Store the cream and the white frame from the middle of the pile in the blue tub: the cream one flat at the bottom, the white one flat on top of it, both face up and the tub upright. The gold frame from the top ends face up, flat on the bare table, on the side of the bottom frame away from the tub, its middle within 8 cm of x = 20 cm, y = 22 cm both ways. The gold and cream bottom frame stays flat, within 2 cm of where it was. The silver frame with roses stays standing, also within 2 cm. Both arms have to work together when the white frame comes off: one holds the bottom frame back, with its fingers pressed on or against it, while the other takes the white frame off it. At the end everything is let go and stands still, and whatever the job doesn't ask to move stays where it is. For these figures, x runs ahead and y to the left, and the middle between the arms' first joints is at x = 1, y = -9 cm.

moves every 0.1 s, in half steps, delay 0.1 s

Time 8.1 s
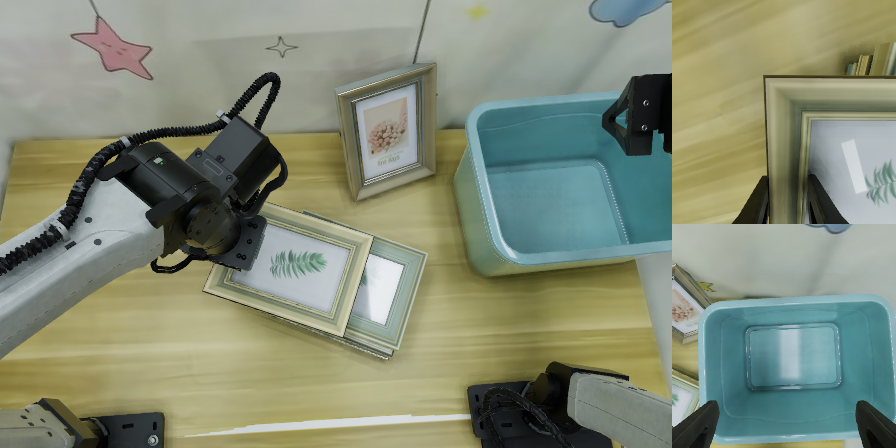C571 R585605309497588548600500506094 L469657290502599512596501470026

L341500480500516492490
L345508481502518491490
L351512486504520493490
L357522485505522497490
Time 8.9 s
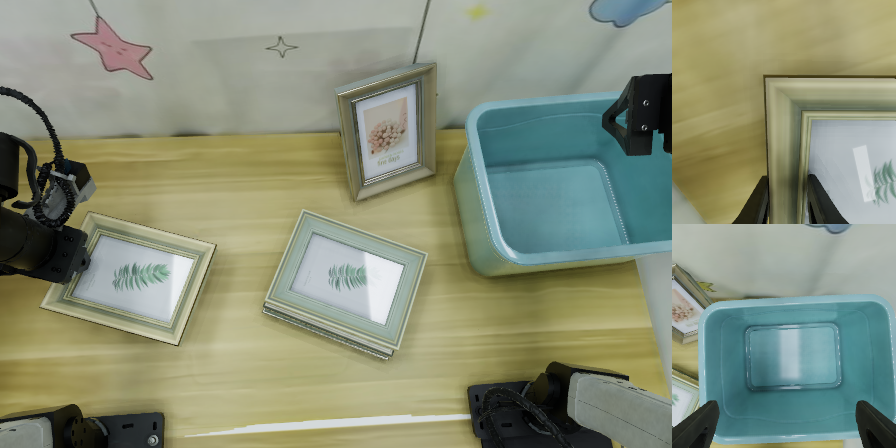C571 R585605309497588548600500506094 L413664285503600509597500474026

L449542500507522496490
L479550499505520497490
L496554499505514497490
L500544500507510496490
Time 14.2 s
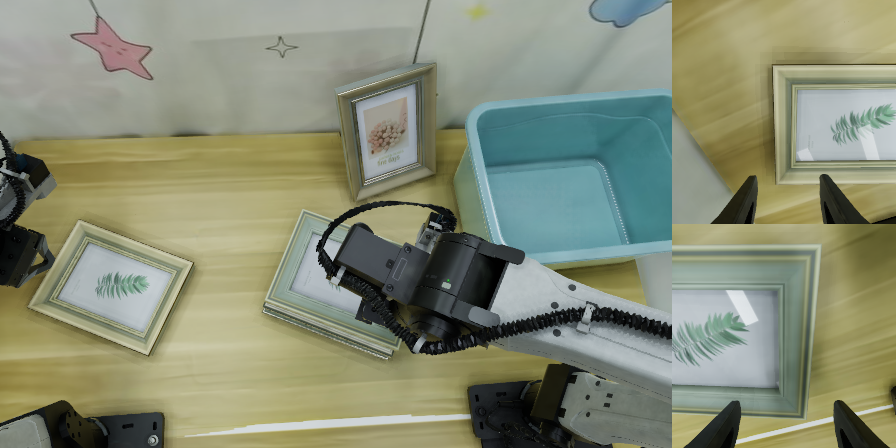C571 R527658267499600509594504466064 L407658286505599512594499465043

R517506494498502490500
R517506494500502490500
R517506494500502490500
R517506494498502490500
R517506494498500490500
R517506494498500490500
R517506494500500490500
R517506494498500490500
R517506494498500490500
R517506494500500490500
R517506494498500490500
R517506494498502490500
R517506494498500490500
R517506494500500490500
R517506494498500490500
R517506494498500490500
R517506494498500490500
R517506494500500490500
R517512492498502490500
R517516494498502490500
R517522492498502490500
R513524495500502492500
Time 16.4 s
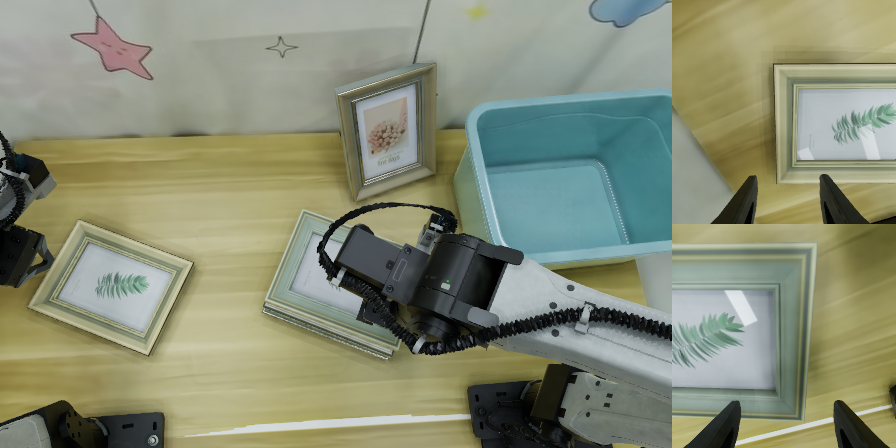C571 R528659267500600508594503466064 L407658286505599512594500465043

R511524495501502494500
R509522496501502494500
R509522496501502494500
R510524498501502494500
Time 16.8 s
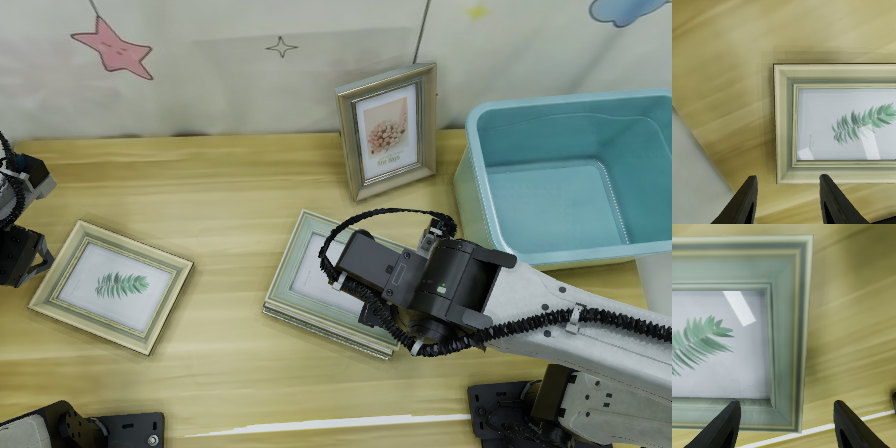C571 R528662266500600508594503465064 L407658286505599512594500465043

R510518498501500494500
R508518498501500494500
R508518498501500494500
R510518498501500494500
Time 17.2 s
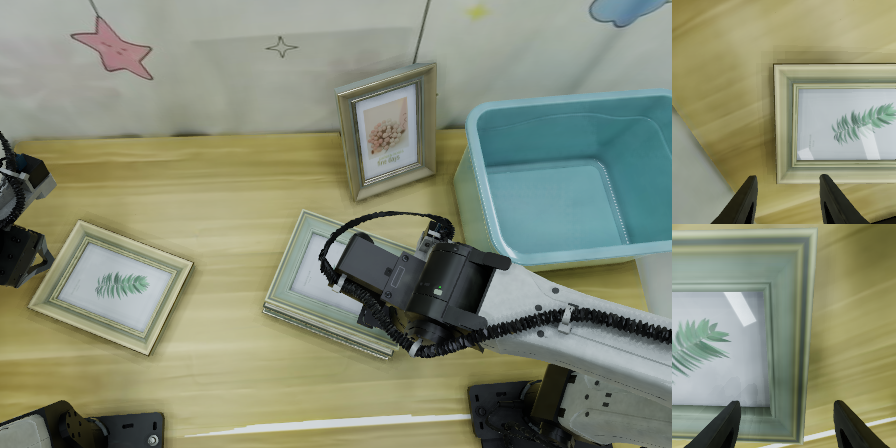C571 R528664266500600508594503465064 L407658286505599512594500465043

R512520497500500492500
R510520498501500494500
R510518498501500494500
R512518497501500494500
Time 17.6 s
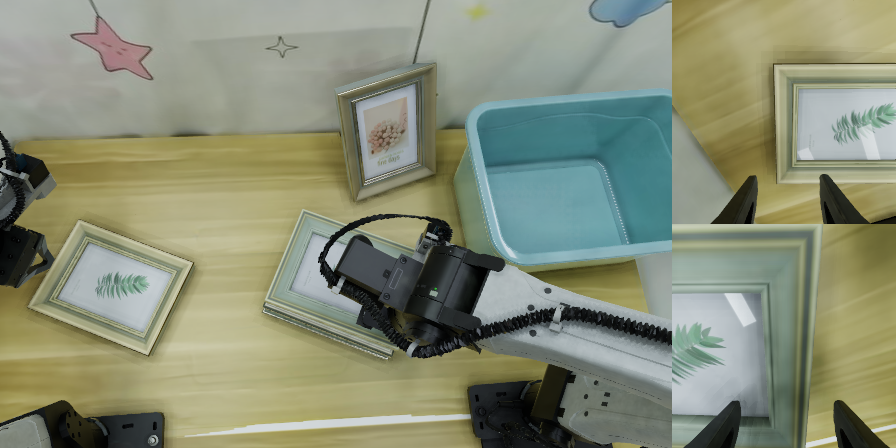C571 R528666266500600508594503465064 L407658286505599512594500465043

R510520498501500494500
R510518498500500492500
R500500500500500500500
R500500500
R500498500
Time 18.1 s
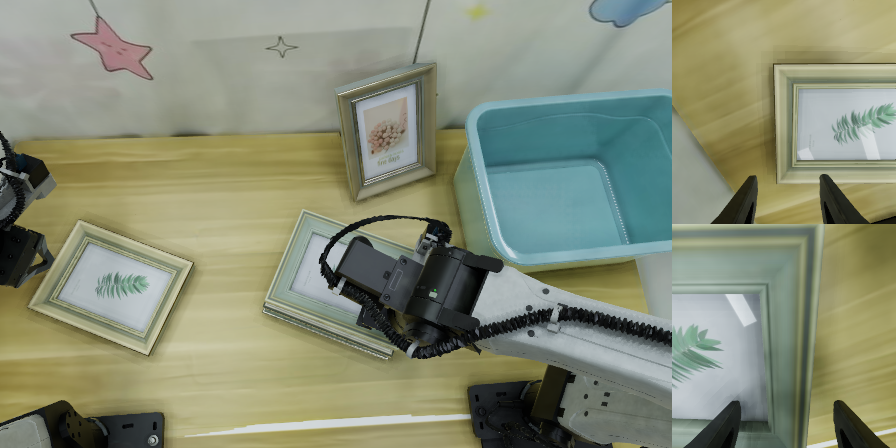C571 R528666266499600509594504465064 L407658286505599512594500465043

hold
R503498497
R503498497
R505502497
R504504499
R505504497500500498460
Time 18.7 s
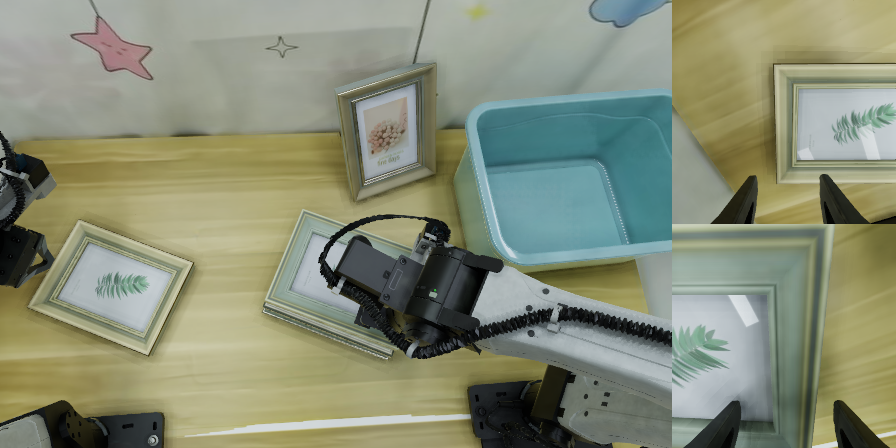C571 R527666267498600509594505465064 L407658286505599512594500465043

R507504496499500496460
R509504496499500496460
R507504496499500496474
R509504496499500496474
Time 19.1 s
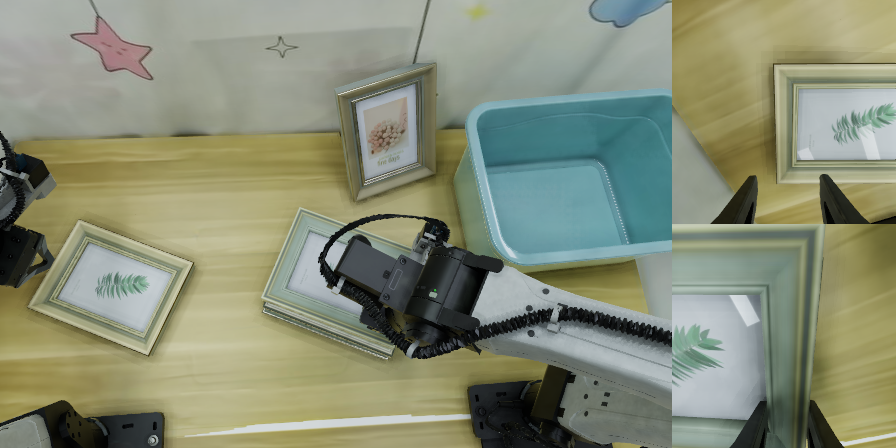C571 R527666267498600509594505465027 L407658286505599512594500465043

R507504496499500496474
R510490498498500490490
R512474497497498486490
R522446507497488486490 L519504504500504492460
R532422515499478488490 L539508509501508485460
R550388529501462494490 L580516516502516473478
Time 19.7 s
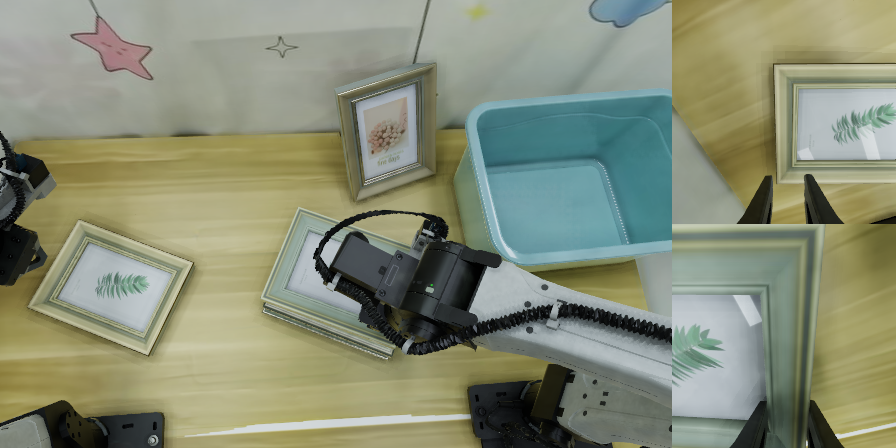C571 R527663267500600508594503467027 L407658286505599512593500464011

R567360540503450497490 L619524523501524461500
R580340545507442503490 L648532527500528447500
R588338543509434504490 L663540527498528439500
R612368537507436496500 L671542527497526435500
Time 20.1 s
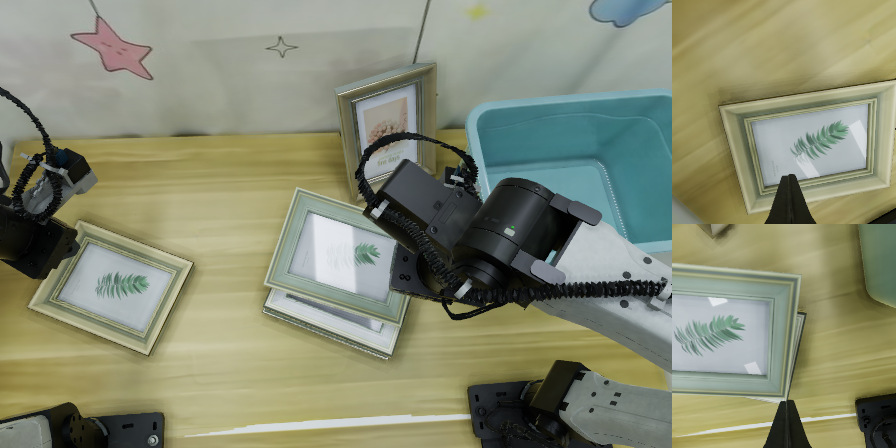C571 R534643278494599514598508483000 L422659289520597511586487451000

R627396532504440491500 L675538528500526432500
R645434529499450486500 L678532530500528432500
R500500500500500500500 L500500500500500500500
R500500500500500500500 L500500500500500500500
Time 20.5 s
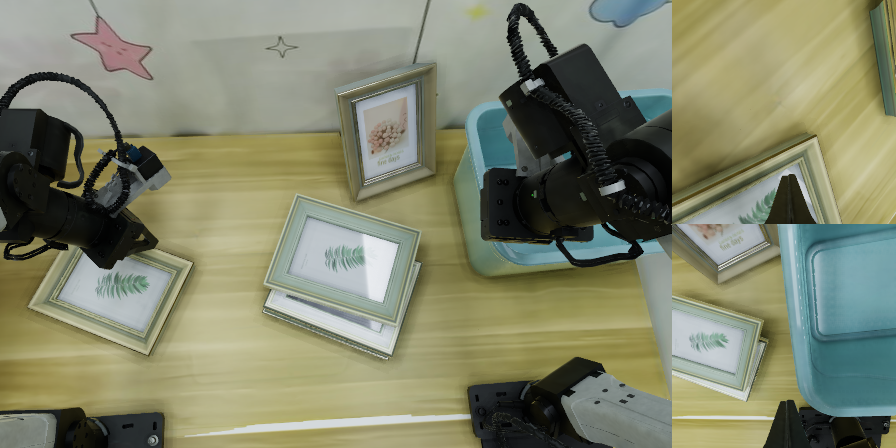C571 R553628290494598520600507497000 L445664292545589505572467439000

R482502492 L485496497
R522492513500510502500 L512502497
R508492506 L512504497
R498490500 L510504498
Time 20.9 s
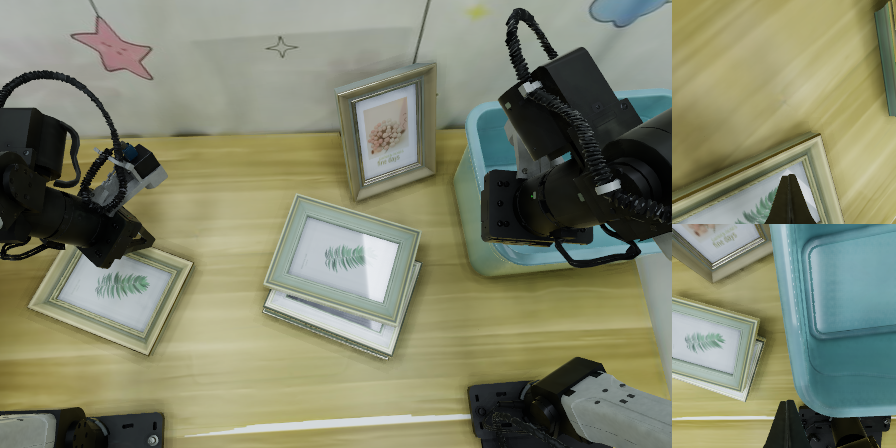C571 R552629289494598518600507496000 L442663293543590507574469440000

R498490500 L510504498
R479490491498502500540 L510504498
R458490479494508501540 L510504498
R434508466490516500540 L510504498
R427528460485526499524 L508504498
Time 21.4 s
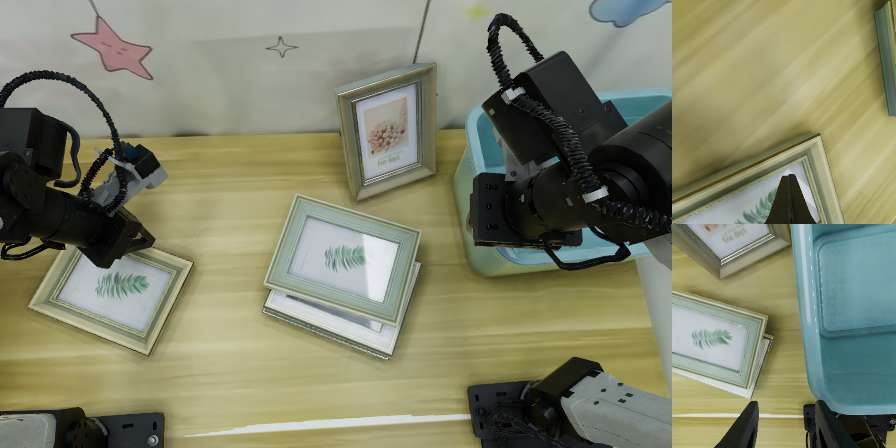C571 R547629287492598517600508497043 L443663293543590507574469440000

R431572461487534497516 L508504498
R438608465490540492505 L506504499
R448628473493540489500 L506504499
R447624486498540492500 L506504499
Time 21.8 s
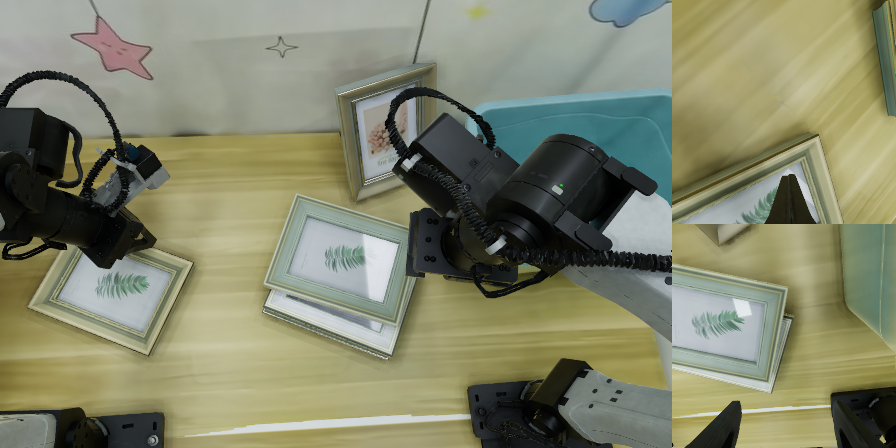C571 R536641278498600508599503487063 L443663293543590506574469440000

R455592500505534497500 L504504499
R464566504506528499500 L504504499
R478532509508520500500 L504504499
R490514509506514499500 L504504499
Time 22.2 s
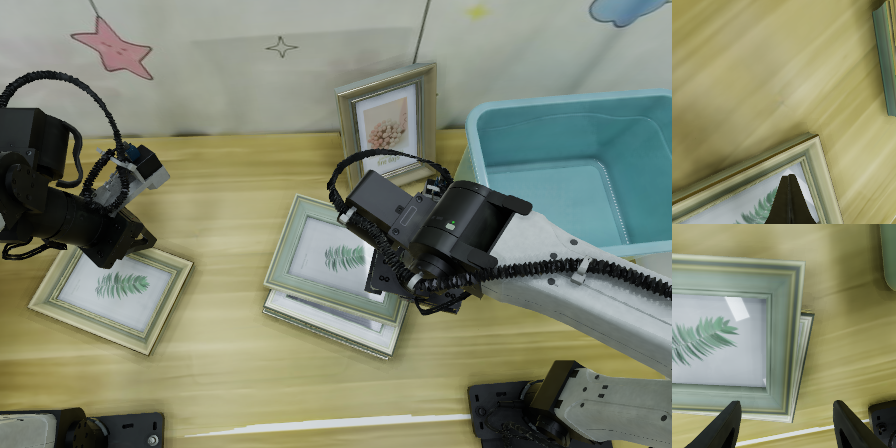C571 R528657276500600507596501473063 L443663292543590506574469440000

R501506504505508497500 L504504499
R506506501503504495500 L504504499
R508506500503502493500 L504502499
R510506498501502494500 L504500499
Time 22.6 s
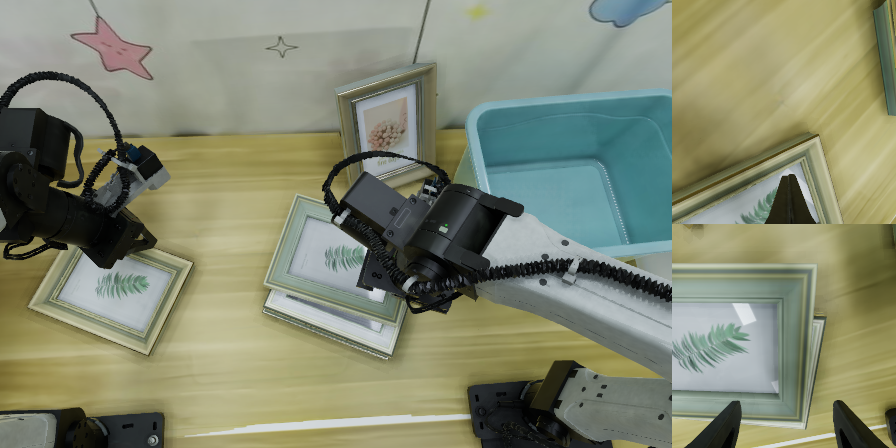C571 R527657277499600509596503471063 L443663292543590506574469440000

R510504498501502494500
R510506498500502492500
R512506497500502492500
R510506498500502492500
R510506498500502492500
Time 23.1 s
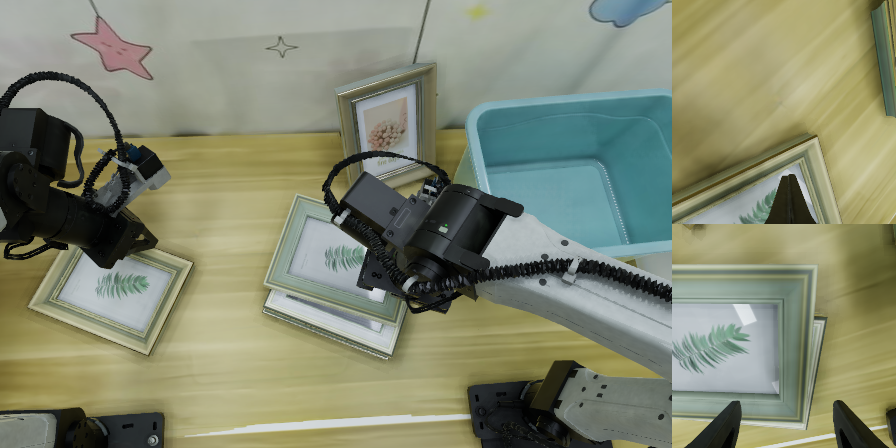C571 R527657277499600509596504471063 L443663292544590506573468440000

R510504498500502492500
R510504498501502494500
R510504498501502494500
R510504498500502492500
R510504498500502492500
R512504497500500492500
R512504497500500492500
R510504498501500494500
R510504498500500492500
R510504498500500492500
R512504497500500492500
R512504497501500494500
R510504498501500494500
R510504498500500492500
R511510495500500492500
R512514491500502492500
R512516491500502492500
R512518489501502494500
R510518491503502493500
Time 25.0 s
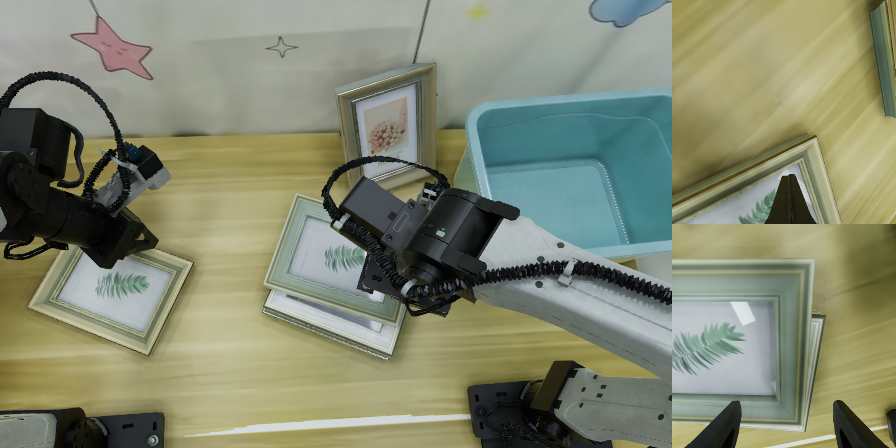C571 R528659276500600508595503470063 L444663292544590506573468440000

R508516492503502493500
R506514492
R508514492
R511514493501504496500
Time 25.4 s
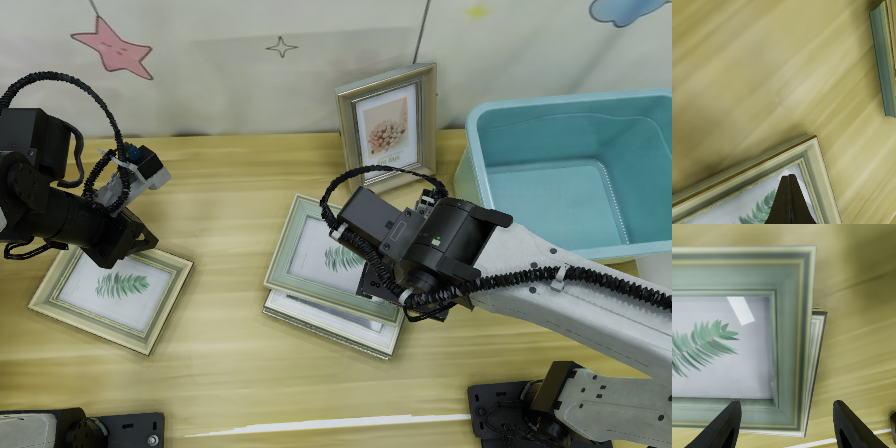C571 R528661275500600508595502470063 L444663292544590506573468440000

R511514495501504496500
R508516498
R508514498
R508516498
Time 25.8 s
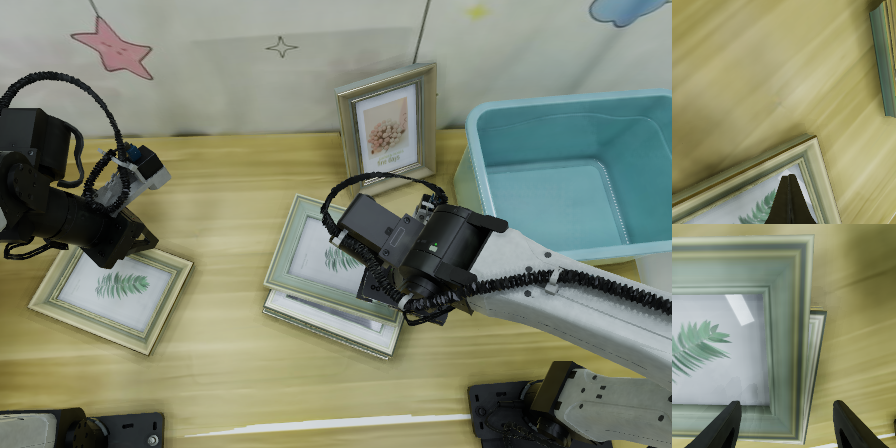C571 R528663275500600508595502470063 L444663292544590506573468440000

R508518498
R508516498
R508518498501502494500
R508520498501502494500
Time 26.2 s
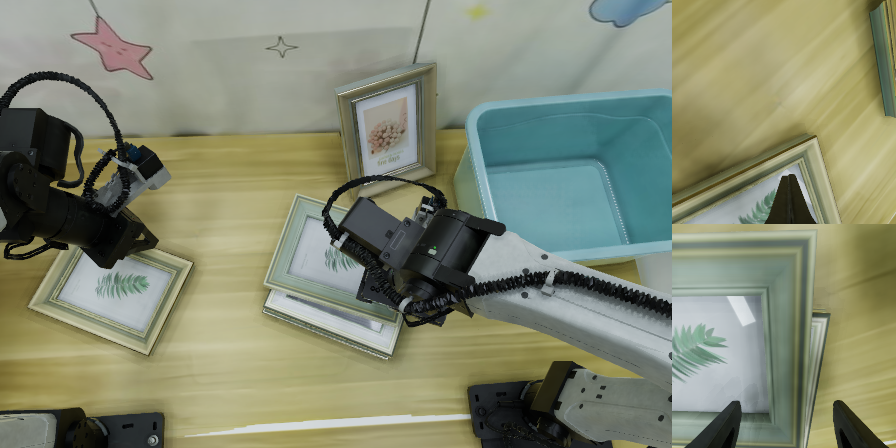C571 R528665275499600509595503470063 L444663292544590506573468440000

R510520498501500494500
R512522497501500494500
R510522498501500494500
R510518498501500494500
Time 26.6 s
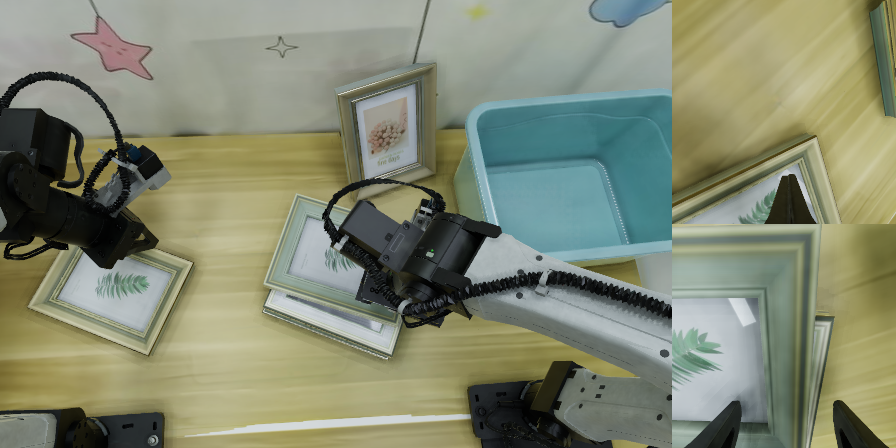C571 R528667275499600509595504469063 L444663292544590505573468440000

R510522498500500492500
R500500500500500500500
R500500500
hold
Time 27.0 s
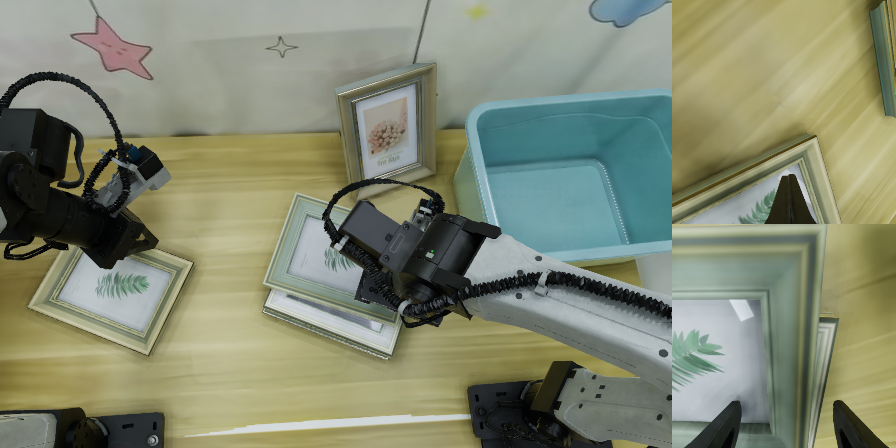C571 R527667275498600510595505469063 L444663292544590505573468440000

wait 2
R505500497
R509500496
R509500496500500498460
R509500496500500498460
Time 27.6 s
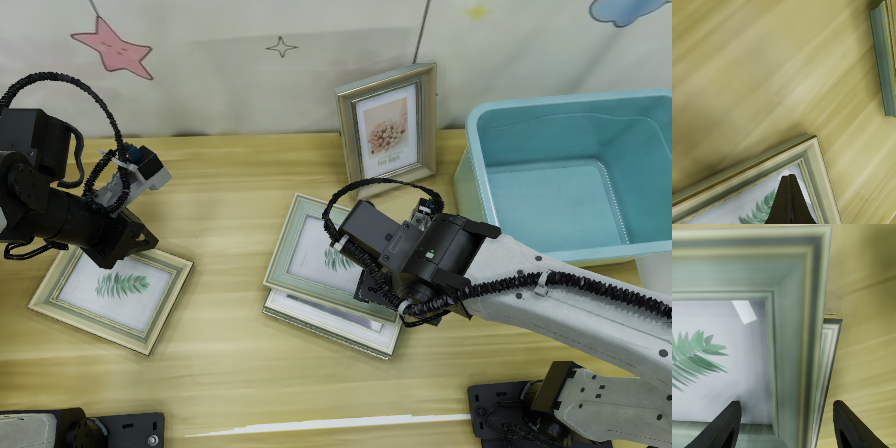C571 R527667275498599510595505469054 L444663292544590505573468440000

R509500496500500498460
R511500495500500498474
R509500496500500498475
R511500495500500498475
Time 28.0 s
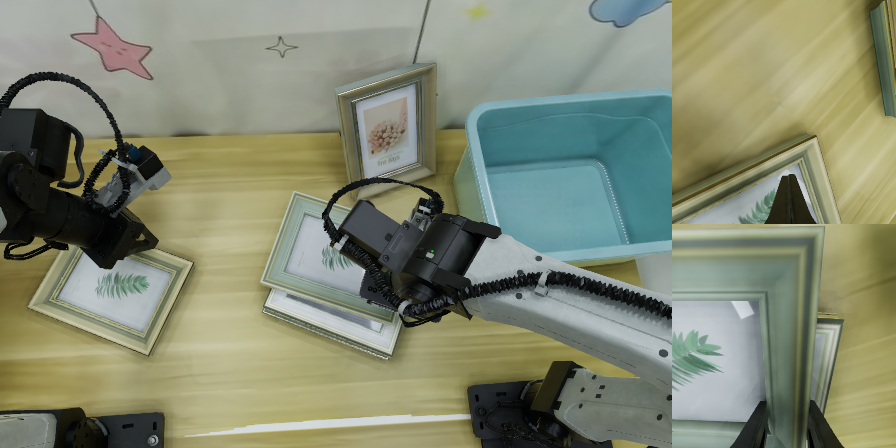C571 R527667275497599510595506469027 L444663292544590505573468440000

R511490495497500495490
R511480495496500491490
R511470493495498489490
R509462496495498487490
R506470499498498490490
R506480499498498492490
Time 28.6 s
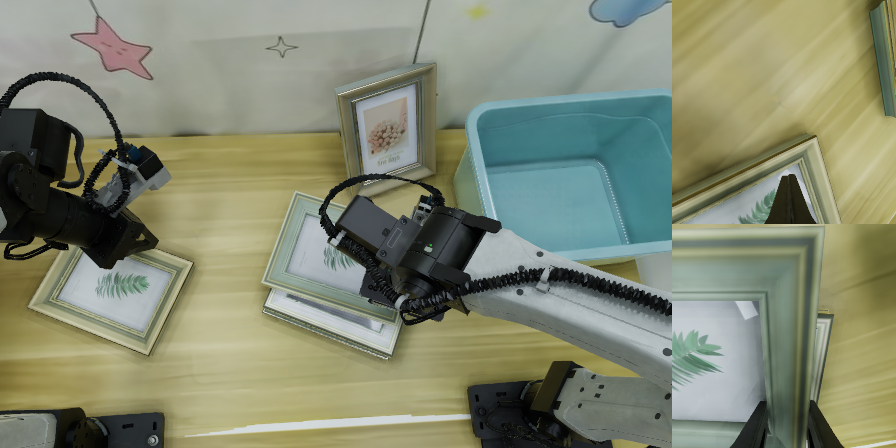C571 R527663275500600508595502469027 L444663292544590505573468440000

R509488496500498492490
R506488499501498494490
R504488499
R502488501
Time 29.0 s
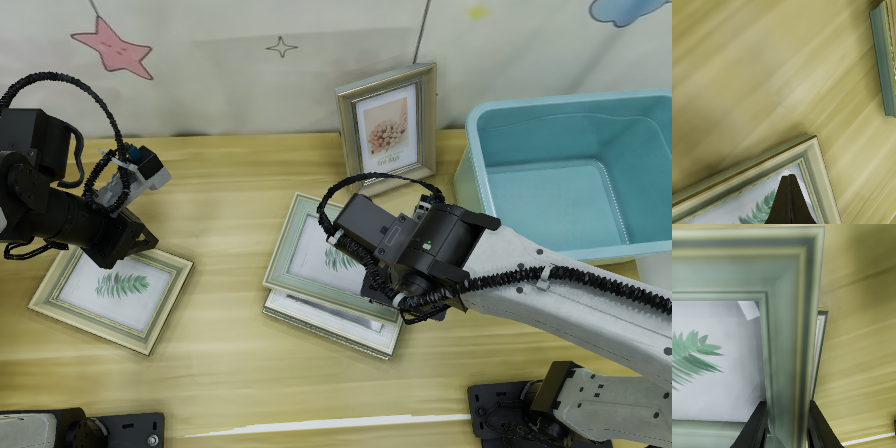C571 R528663275502600507595501469027 L444663292544590505573468440000

R502488501
R502488501
R502488501
R502488501
R500490502
R501492504
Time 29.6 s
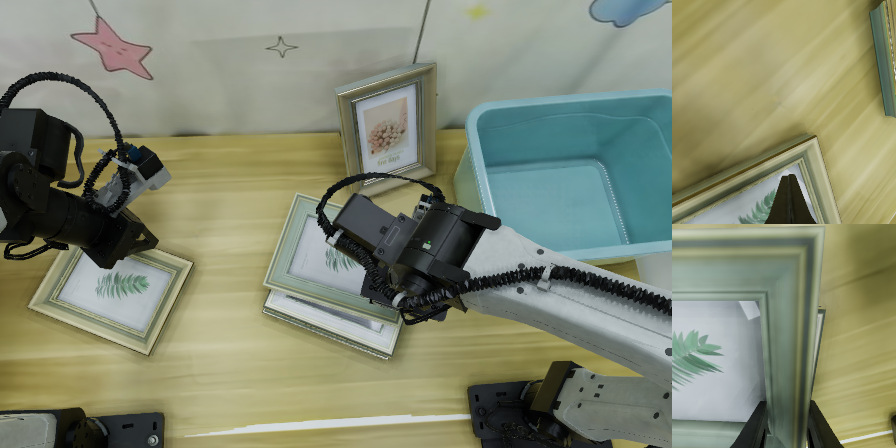C571 R528663274502600507595500470027 L444663292544590505573468440000

R502496501
hold
hold
hold
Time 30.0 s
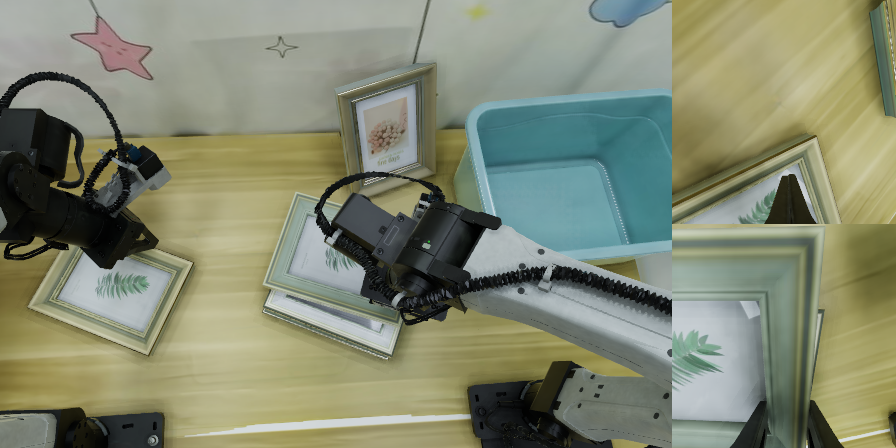C571 R528662274503600508595499470027 L444663292544590505573468440000

hold
R508478508500494500490
R513458513500488502490
R528420524503474503490
R544390531503464505490
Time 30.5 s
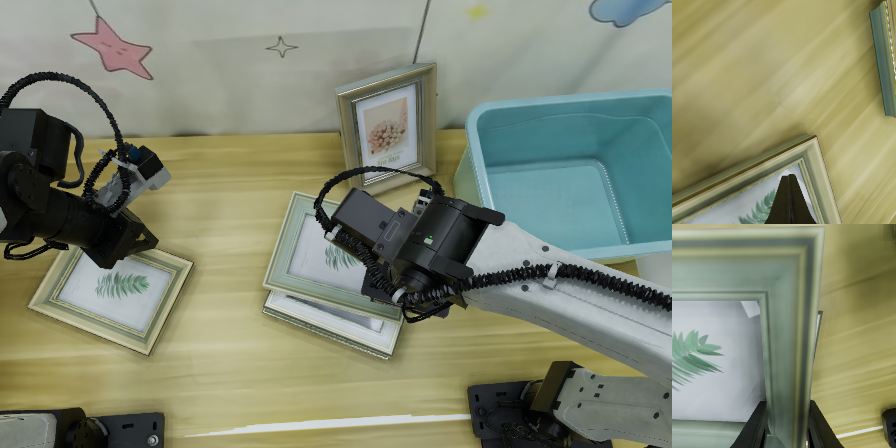C571 R529658276503600508597499475027 L444663292544590505573468440000

R562362535504454509490
R573350532507446511490
R595366529506448509490 L521504503500504492500
R608388524503450505490 L542506504501508485500
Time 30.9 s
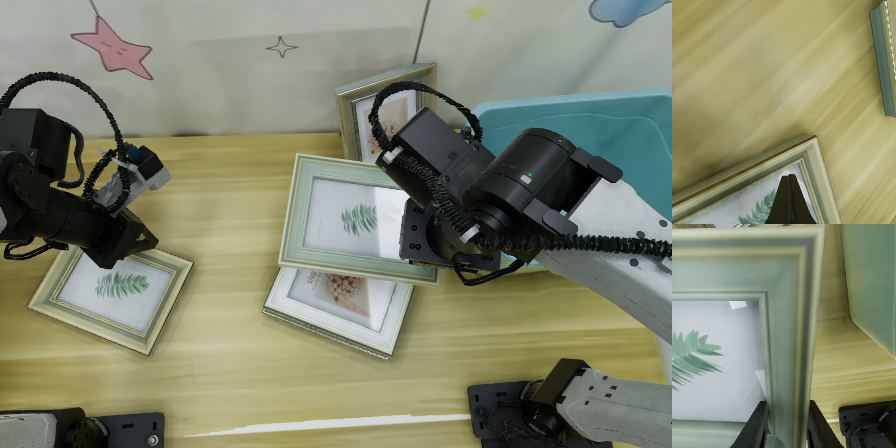C571 R537638285497599514599505489027 L444663292544590506573468440000

R627426523502458500490 L584510509499516469500
R634452526501462498490 L614514514498520457500
R638476527501468498490 L642514520497522443500
R634484530502470501490 L656510525497522437500
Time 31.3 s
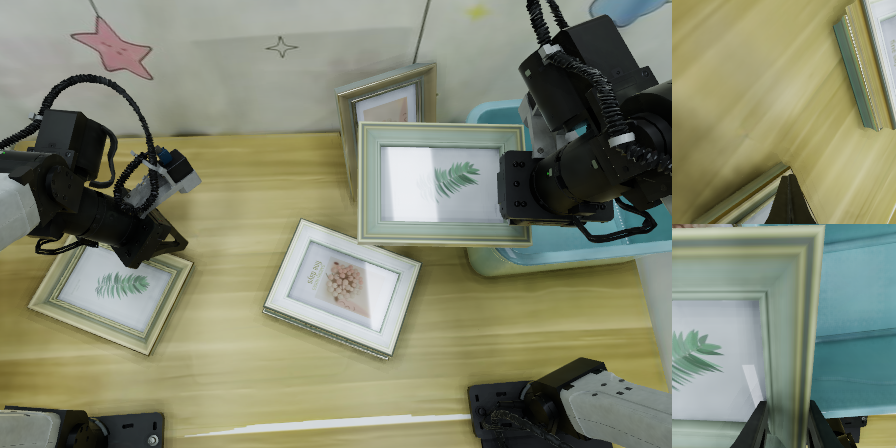C571 R564626294500599515600500499027 L459667293558582498559457431000

R630490535502472508490 L652502526499520434500
R627496540503472514490 L643494530499518436500
R622512547501472520490 L610482531502512446500
R619528550501472529490 L586476533504508456500
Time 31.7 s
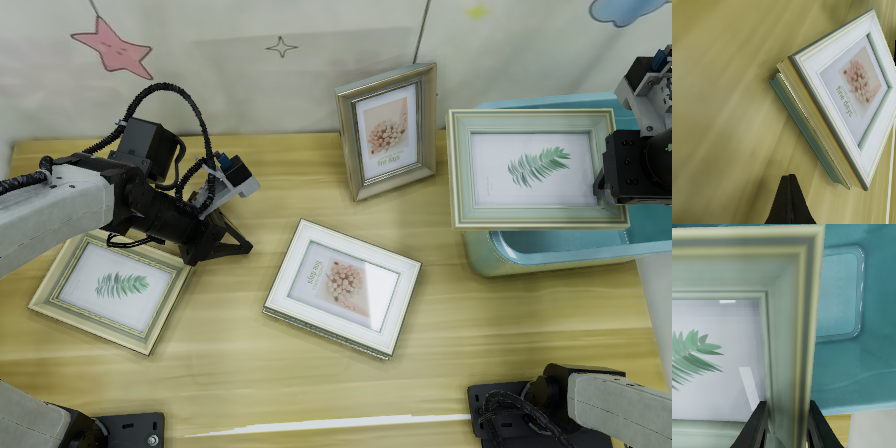C571 R590626299500599513600500499027 L480671293576563486536441428000

R597550547502474524490 L553470533505502468500
R578566543504476518490 L532472529505500478500
R543592535504478501490 L518478524503498485500
R525618529504482489490 L513484520500498490500
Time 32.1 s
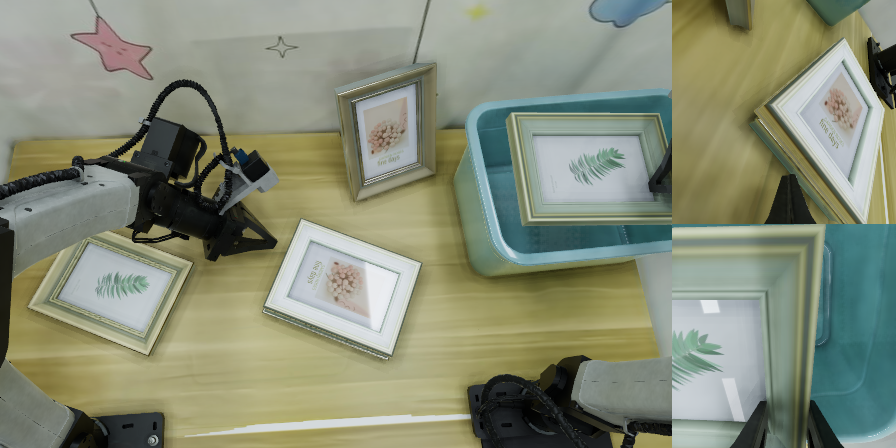C571 R608635303495600507600505504027 L485669295582555486528439426000

R511626520504488489490 L510486518500498492500
R510616524510492489490 L508488517499498494500
R511602530515494494490 L508488517
R507600531516496496490 L508488515
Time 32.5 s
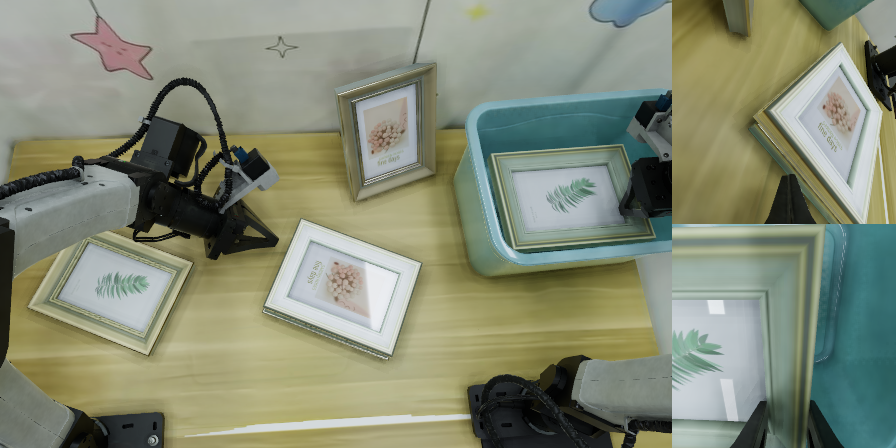C571 R608654301499600502600501508027 L485669295583555487528439425000

R505598530514496499490 L508488515
R502600526513496501490 L508488515
R501580522513496501490 L508490515
R499560521513496501490 L508488515
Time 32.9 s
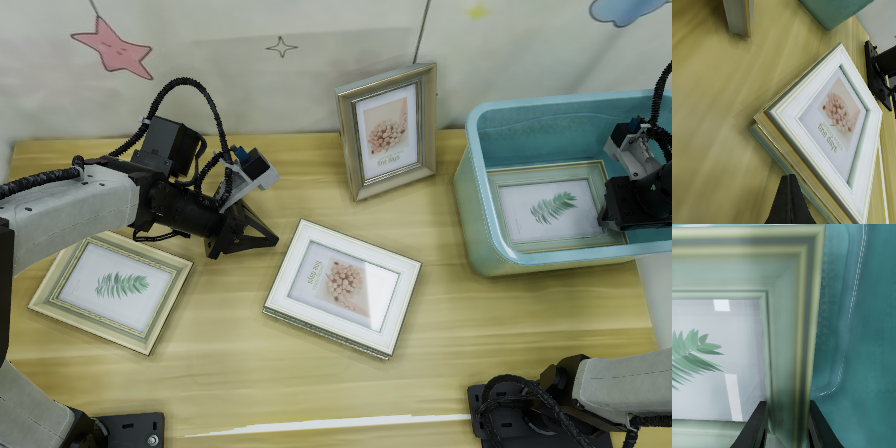C571 R609668302500600503600500509027 L485669295583555487528439425000

R499544521513498501490 L508490515
R498538517511498504490 L508490515
R495540512507498504490 L508490515
R491540506505498505490 L508488515
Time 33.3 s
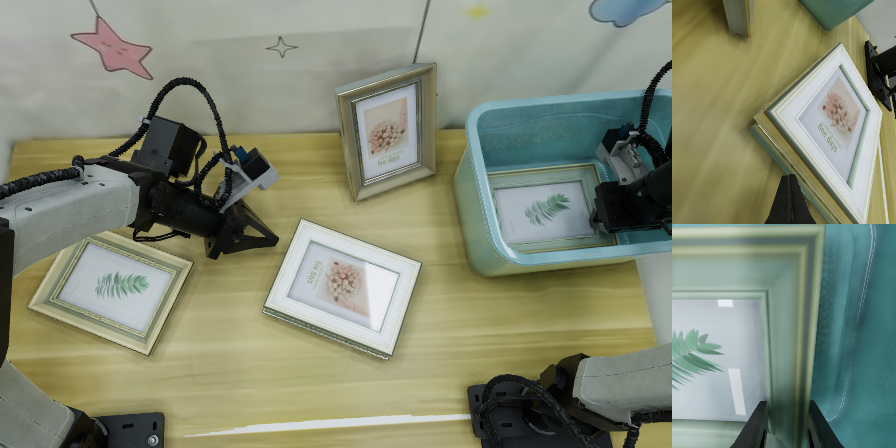C571 R610673304502600506600498509027 L485669295583555487528439426000

R491532504505498505490 L508490515
R490530502503498505490 L507490511
R490528502503498505490 L504494509
R490526502503498505490 L504494509
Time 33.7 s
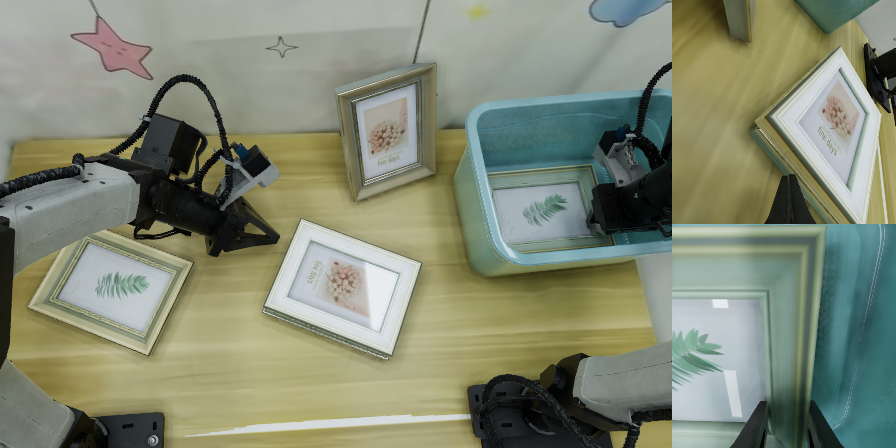C571 R610674304501600506600498509027 L486669296583554487528439426000

R492524500503498505490 L504494509
R492524500503498505490 L504492509
R492526500503498505490 L504492509
R492524500503498505490 L504494507
R492524500503498505490 L503496505
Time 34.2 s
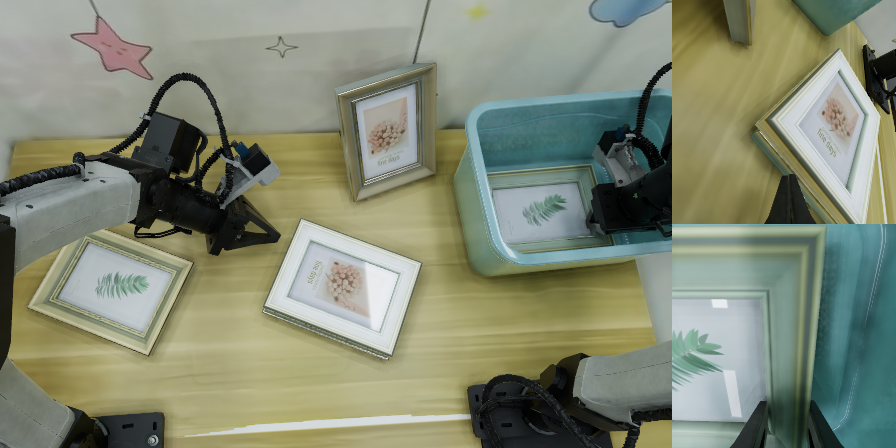C571 R610674304501600506600498509027 L486668296583554487528439426000

R492524500503498505490 L503496505
R492524500503498505490 L503496505
R492524500503498505490 L503496505
R494522499 L503496505
R496518499 L501496504
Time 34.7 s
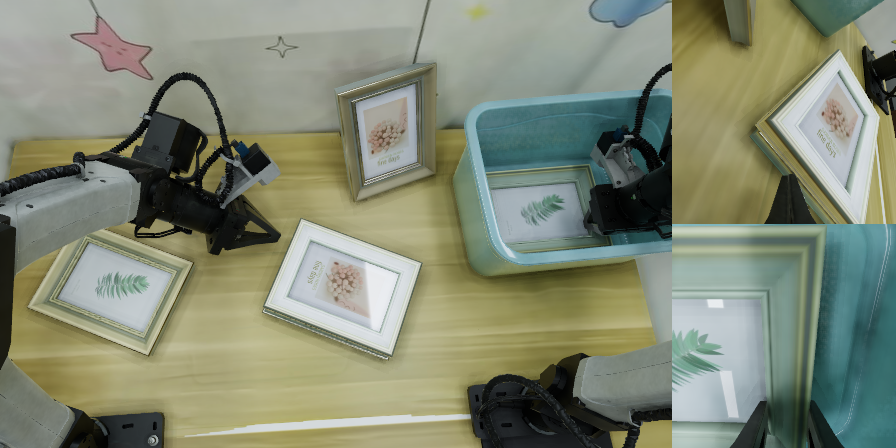C571 R609674304500600507600499509027 L486668297584553487528438426000

R498518499
R498518499
R498518499
R498518499
R498510499
R498500499
R498500499500498502518
R498500499500498502518
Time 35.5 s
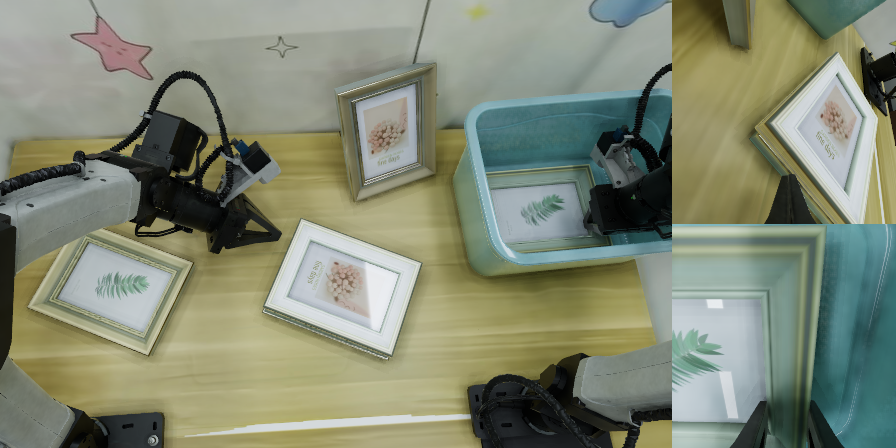C571 R609674304500600507600499509028 L487668297584553487527438426000

R498500499500498502516
hold
hold
R498500499
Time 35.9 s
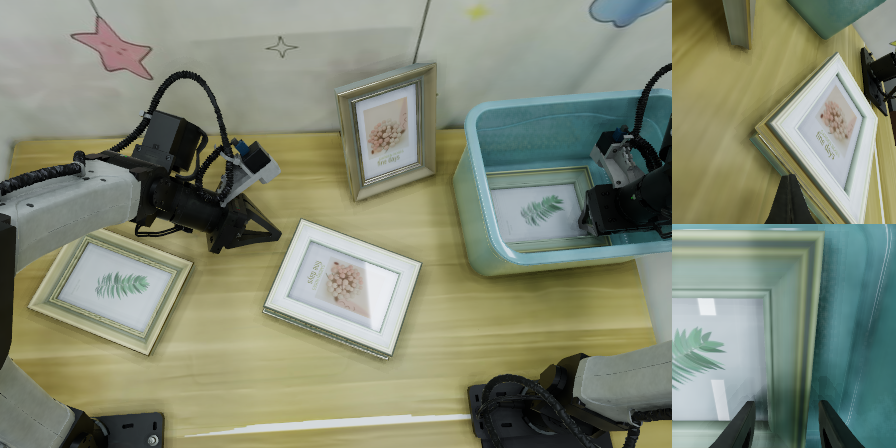C571 R609674304500600508599499510044 L487668297584553487527438426000

R497480497 L518508498
R496458499 L536516496
R497414503 L546518493
R499372502 L545518489
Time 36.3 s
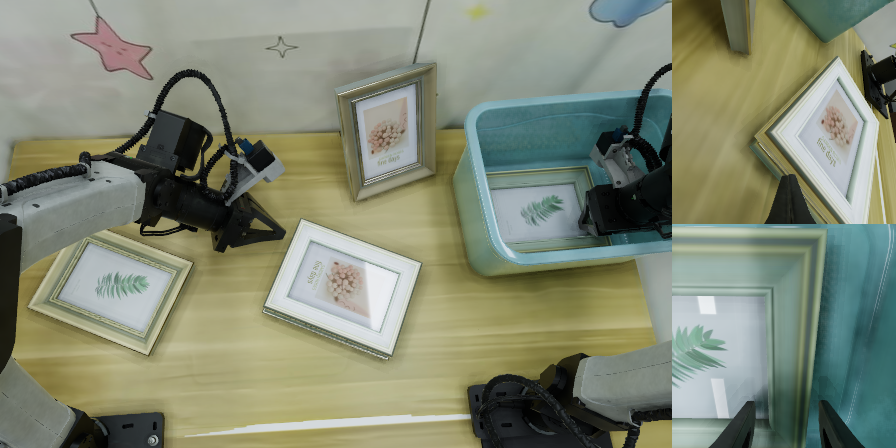C571 R609673304500600506599500510044 L491668297584552487526438426000

R494352499 L531516491
R485356487 L522516491
R463392466501502504500 L512522491499498504500
R444422454503504503500 L508524490497498507500
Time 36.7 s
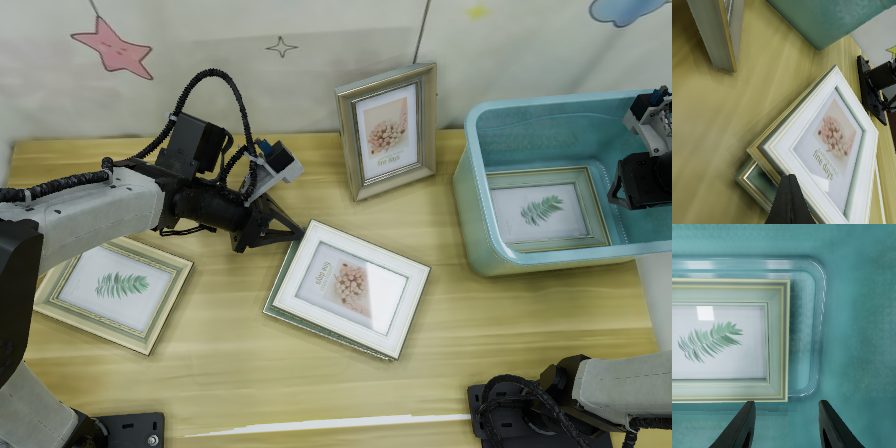C571 R611653308502599512599497511044 L496667297586550487525438425000

R412428441511506504500 L502530489497498507500
R392424435517512502500 L497536486498498509500
R376420427521518503500 L495540487498498509500
R375418423521524503500 L492546485498498509500
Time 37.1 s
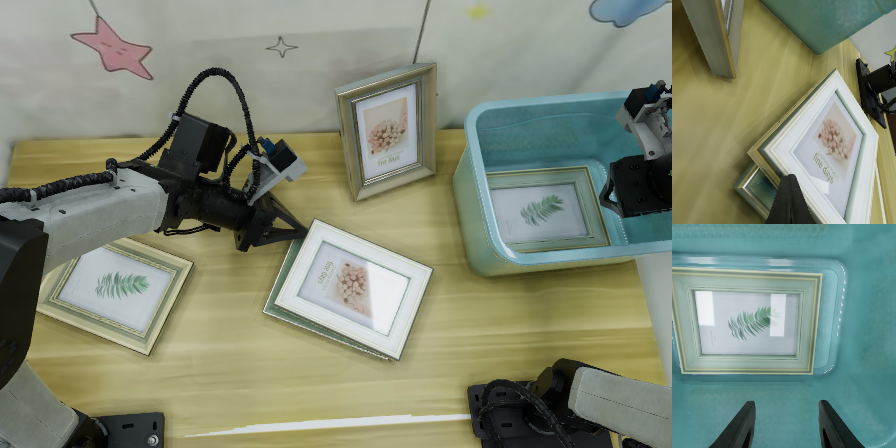C571 R595641301503598522599494513044 L496667298586549487524438425000

R376430412517530504500 L490552486496498511500
R383442404512536505500 L488556484497498513500
R389464395501542504500 L486556483495498515500
R398480393494550501500 L484554483494496518500
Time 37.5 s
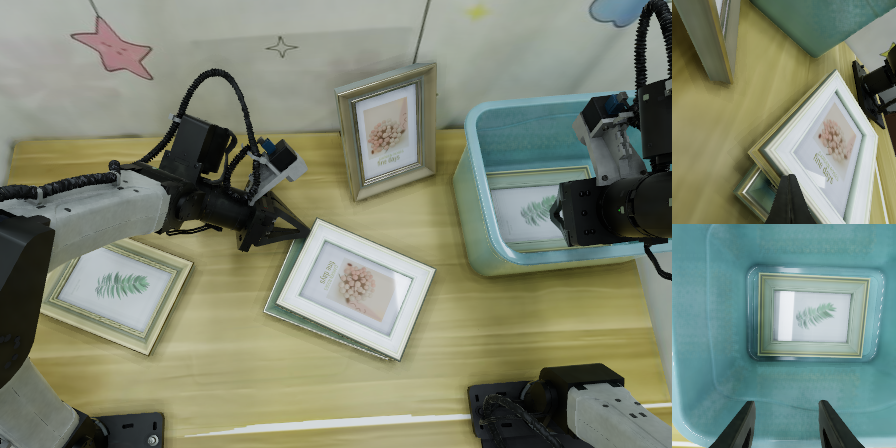C571 R570631289499595531599497513044 L497667298588546487521438424000

R408506398491554496520 L482554484494496518500
R415524409492558494520 L482556484494496518500
R422552430494558493510 L482554484494496518500
R424576446497556497500 L482554484494496518500
